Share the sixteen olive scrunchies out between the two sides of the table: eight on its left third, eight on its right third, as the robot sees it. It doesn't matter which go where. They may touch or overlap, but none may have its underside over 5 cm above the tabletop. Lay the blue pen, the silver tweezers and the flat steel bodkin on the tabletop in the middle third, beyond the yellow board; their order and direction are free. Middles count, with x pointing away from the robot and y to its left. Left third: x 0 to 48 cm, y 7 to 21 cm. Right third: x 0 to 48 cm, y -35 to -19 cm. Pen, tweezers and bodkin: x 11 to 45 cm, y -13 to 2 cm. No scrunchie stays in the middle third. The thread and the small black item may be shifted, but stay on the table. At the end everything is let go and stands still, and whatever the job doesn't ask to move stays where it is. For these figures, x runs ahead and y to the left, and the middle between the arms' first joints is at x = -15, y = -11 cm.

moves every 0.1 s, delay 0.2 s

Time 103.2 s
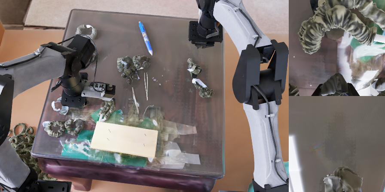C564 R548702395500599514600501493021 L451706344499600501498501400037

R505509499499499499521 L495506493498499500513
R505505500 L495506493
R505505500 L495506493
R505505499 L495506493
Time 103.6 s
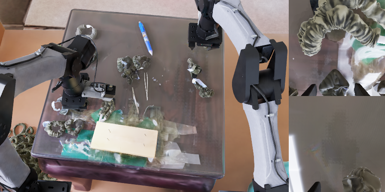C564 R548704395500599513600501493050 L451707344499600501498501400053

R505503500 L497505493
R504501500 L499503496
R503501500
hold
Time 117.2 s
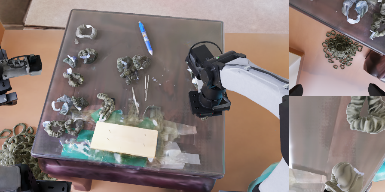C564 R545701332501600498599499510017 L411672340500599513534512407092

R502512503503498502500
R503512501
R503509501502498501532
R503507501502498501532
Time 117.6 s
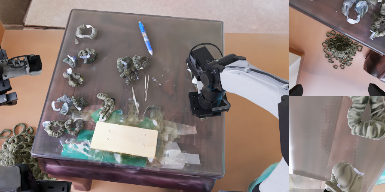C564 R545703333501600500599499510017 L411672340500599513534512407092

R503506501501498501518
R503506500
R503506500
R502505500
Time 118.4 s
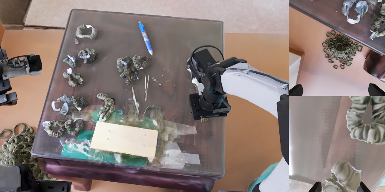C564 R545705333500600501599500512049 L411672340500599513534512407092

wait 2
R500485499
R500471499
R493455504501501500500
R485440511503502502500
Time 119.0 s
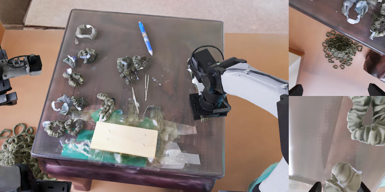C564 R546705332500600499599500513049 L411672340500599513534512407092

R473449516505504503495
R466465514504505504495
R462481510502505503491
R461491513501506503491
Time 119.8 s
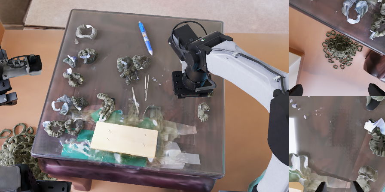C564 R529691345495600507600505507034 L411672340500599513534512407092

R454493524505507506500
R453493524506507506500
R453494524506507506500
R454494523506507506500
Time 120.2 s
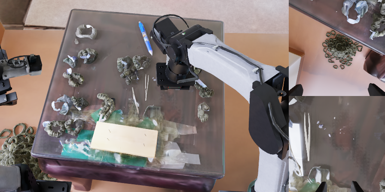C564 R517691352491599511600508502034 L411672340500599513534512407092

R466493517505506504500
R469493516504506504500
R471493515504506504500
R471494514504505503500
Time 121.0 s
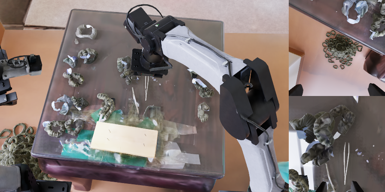C564 R499691363485597518599516496034 L411672340500599513534512407092

R486495504502503501500
R485495505502503500500
R485496504502502500500
R485496503
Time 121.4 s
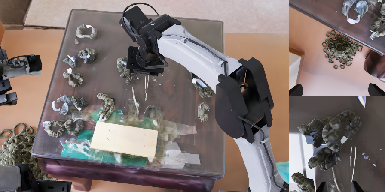C564 R497691365484597519598518494034 L411672340500599513534512407092

R488496501502502500500
R491496500
R493496499
R494496499
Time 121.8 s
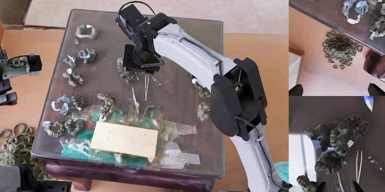C564 R495691366483597520598518494034 L411672340500599513534512407092

R494496499
R494496499
R495496499
R497497501
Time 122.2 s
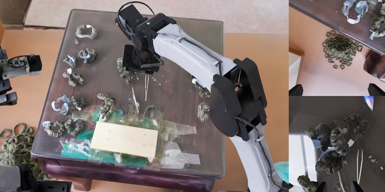C564 R494691365482596520598519494034 L411672340500599513534512407092

R501499502
R502500503
R502501502
R502501501
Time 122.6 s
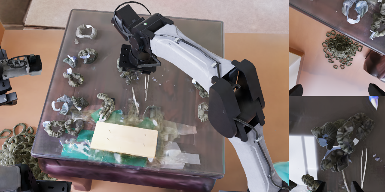C564 R493690366483596521598519493034 L411672340500599513534512407092

hold
hold
hold
R501503513
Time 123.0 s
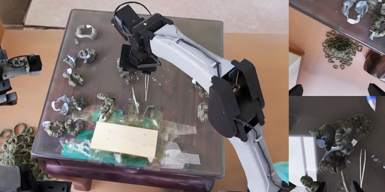C564 R493690366484596521598518493034 L411672340500599513534512407092

R502505526
R502510537
R508513542
R510510528
R507514512497498499500
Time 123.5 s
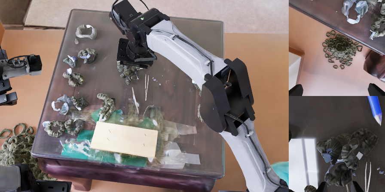C564 R492692376483596524598519492034 L411672340500599513534512407092

R502518499496497499500
R498518499497497500500
R496519499498497500500
R495517500499497501500
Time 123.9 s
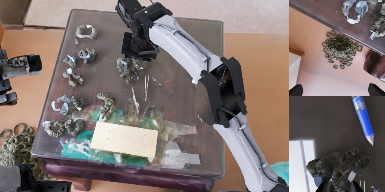C564 R495697380486597522598517490034 L411672340500599513534512407092

R495515502500497502500
R496513502500497502500
R496511501500497502500
R496508500500497502495
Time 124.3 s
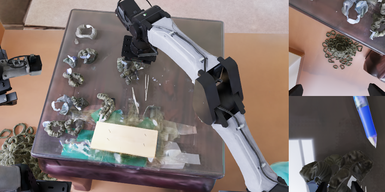C564 R494700380486597521598516490034 L411672340500599513534512407092

R497508500499497502495
R497506500499497502491
R496505500499497502491
R496505498499498501491
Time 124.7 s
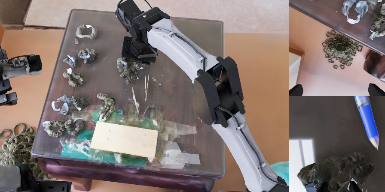C564 R494700381486597522598516491025 L411672340500599513534512407092

R497505498499498501491
R498505498499499501491
R499504498499499501491
R499501498499500501491
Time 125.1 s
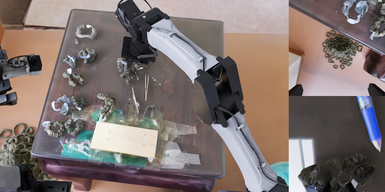C564 R494701381486596522598517492019 L411672340500599513534512407092

R499501498499500501492
R499501498499500501495
R499501498499500501506
R499501498
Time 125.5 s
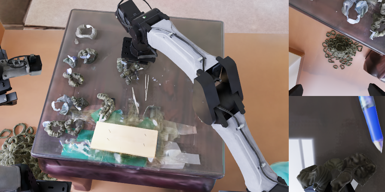C564 R494701381485596522598517492017 L411672340500599513534512407092

R499501498
R499492497
R499483497
R501470495
R503459494
R507458490
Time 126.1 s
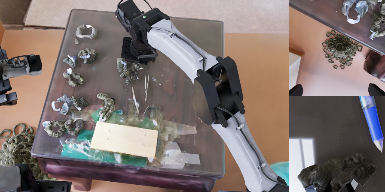C564 R493699381484596522598518493017 L411672340500599513534512407092

R510462487
R512471485498500498500
R510468488
R507467491
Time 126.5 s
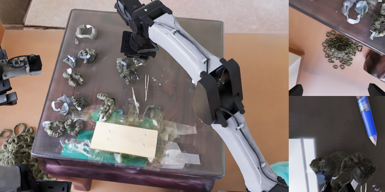C564 R494694379485597520598517493017 L411672340500599513534512407092

R505466493
R505466494
R504466496503501502500
R504466496503501502500
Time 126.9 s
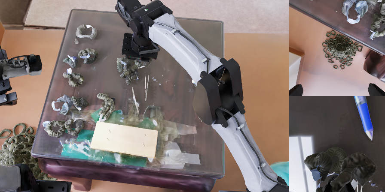C564 R495694378486597519598516492017 L411672340500599513534512407092

R504466496503501502500
R503468498503501502500
R502475500503501502500
R501485501
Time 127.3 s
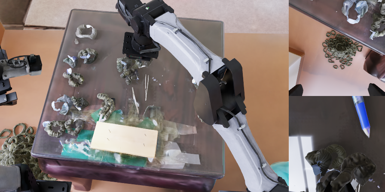C564 R496688377485597520598516493017 L411672340500599513534512407092

R500495501
hold
R499500502
R499500502
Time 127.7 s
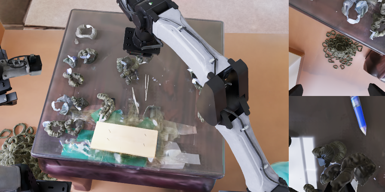C564 R496685377485597521598517493017 L411672340500599513534512407092

R499500502
R499502501
R499503501
R499503500
R500503500
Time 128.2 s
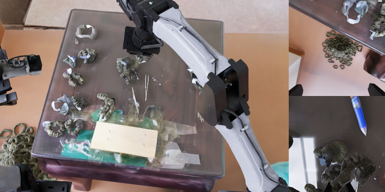C564 R496685377484596521598518493017 L411672340500599513534512407092

R500504500
R501504500
R500504500
R500505500
R500505500
R500506500
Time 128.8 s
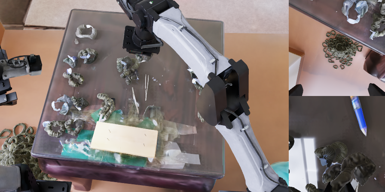C564 R496684377484596522598518493017 L411672340500599513534512407092

R501506499
R515506504
R529507510499501499500
R529504510
R533489519504501503500
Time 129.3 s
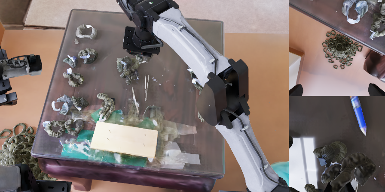C564 R498689376487598518599515491017 L411672340500599513534512407092

R532477523507500505500
R535475522507499505500
R526478519507499505500
R528484517506498504500
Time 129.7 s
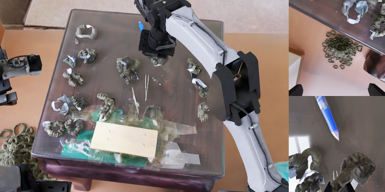C564 R511691380489598517598513486017 L411672340500599513534512407092

R530487516505498504500
R535488518505498504500
R529485517505498504500
R530484518506498503500
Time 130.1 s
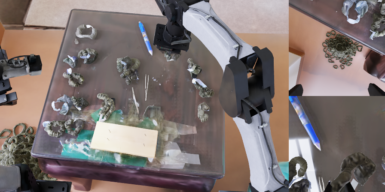C564 R522692384489598517598514484017 L411672340500599513534512407092

R530484517506498503500
R535485517506498503500
R529484514505498503500
R530486515505498503500
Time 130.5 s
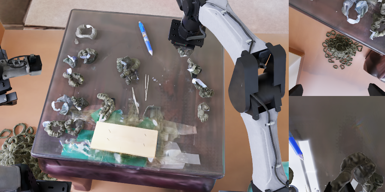C564 R535692389489598518597514481017 L411672340500599513534512407092

R531487516505498503500
R535489518505498503500
R528489516505498503500
R517500513505497502500
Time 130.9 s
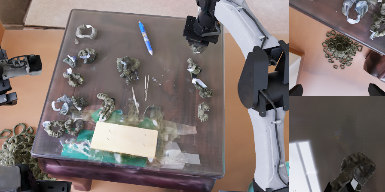C564 R546692392489598518597515479017 L411672340500599513534512407092

R504508510505496502500
R499515509505496502500
R499518506503497502500
R497514507504497502500
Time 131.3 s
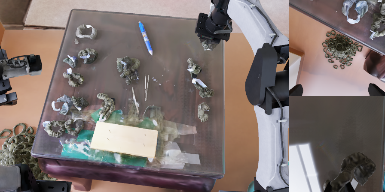C564 R550695394489597520597515479017 L411672340500599513534512407092

R497512507504497502500
R496513505503497502500
R496512504502497502500
R496512504502497502500
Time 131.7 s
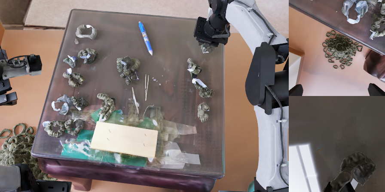C564 R550698395489597521597516479017 L411672340500599513534512407092

R496514503501497502500
R496517501501497501500
R496516501500497501500
R496514500500497501522
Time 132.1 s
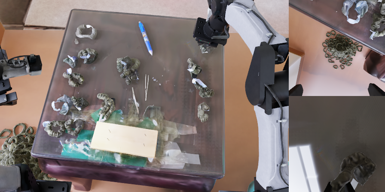C564 R549699396488597523597517480017 L411672340500599513534512407092

R497511501500497501522
R497511501500497501513
R498512500
R497512500
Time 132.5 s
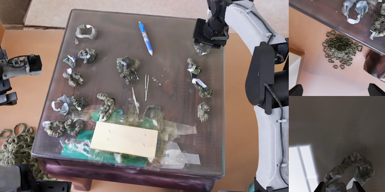C564 R549700396488597523597517480038 L411672340500599513534512407092

R498511499
R498509499
R499505500
hold
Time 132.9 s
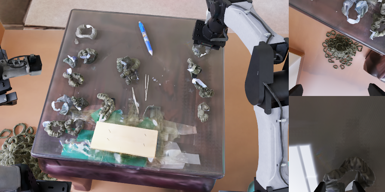C564 R549703396487597522597517482038 L411672340500599513534512407092

hold
hold
hold
hold
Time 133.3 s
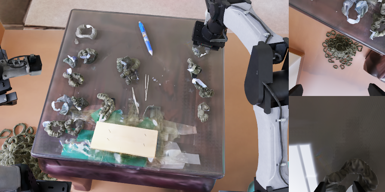C564 R548703396486597522597518483038 L411672340500599513534512407092

R503483498
R506468498
R493463491501500499500
R480460487504499498500
R473463482505499497500
R464463478507500496524
R463465480508501495524
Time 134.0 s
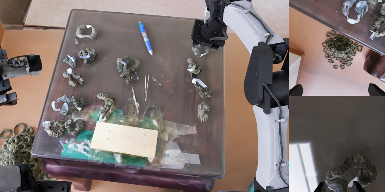C564 R542700392486597520598517486044 L411672340500599513534512407092

R466469483510503494512
R479472493510504495500
R480473494511505496500
R477471494512505496500
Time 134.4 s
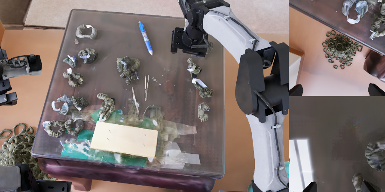C564 R530699384489597520599513491061 L411672340500599513534512407092

R471471491513505496500
R476469494512504497500
R474469494512504497500
R475469494512505497500
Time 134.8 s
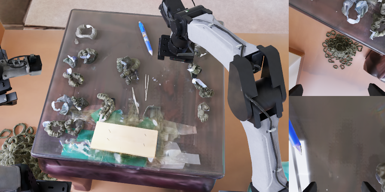C564 R518700379492597523599509493061 L411672340500599513534512407092

R471470492513505496500
R477470496512505497500
R473471496512504497500
R473471498513505497500
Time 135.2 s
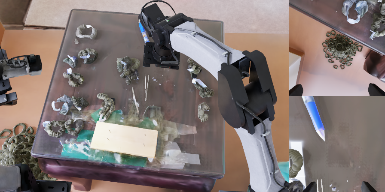C564 R509699374496597526600506495061 L411672340500599513534512407092

R468473496513505497500
R477480496510505496500
R479487493508504495500
R485492494507505494500
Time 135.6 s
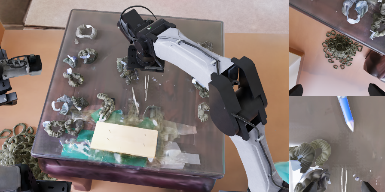C564 R497694371495594534600507497061 L411672340500599513534512407092

R486492495506505494500
R487491496506505494500
R489489497506505495500
R496489499506505495500
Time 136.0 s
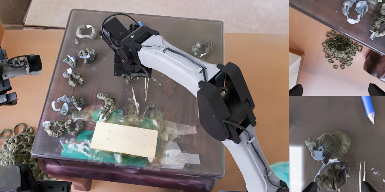C564 R489695368497593536600504498061 L411672340500599513534512407092

R500489500505505495500
R501490501505505495500
R499490501506504496500
R499490500506504496500
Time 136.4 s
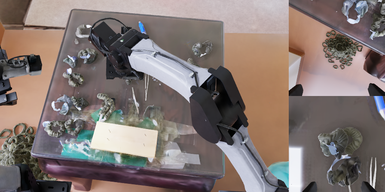C564 R486695367499593537600503497061 L411672340500599513534512407092

R498490500505504496500
R498490501505504496500
R500490502505504496500
R504490502505504496500
